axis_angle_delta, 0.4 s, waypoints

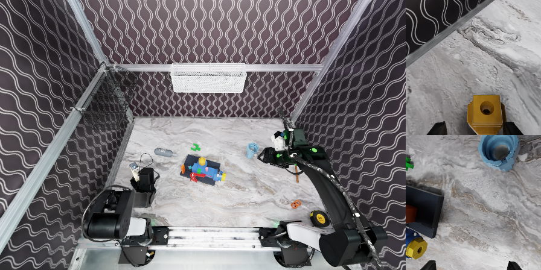R 284 -230 220, 42 32 -85, -6 -92 -38, 55. L 279 396 44, 64 57 -50, 65 -76 -3, 47. Camera -104 45 890, 62 1 -79, 1 -100 0

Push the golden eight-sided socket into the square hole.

right position: 0.0 0.0 0.0; gripper: 5.6
left position: 1.8 0.3 -0.2; rotation: -0.31 -0.65 -0.69 2.7; gripper: 4.8
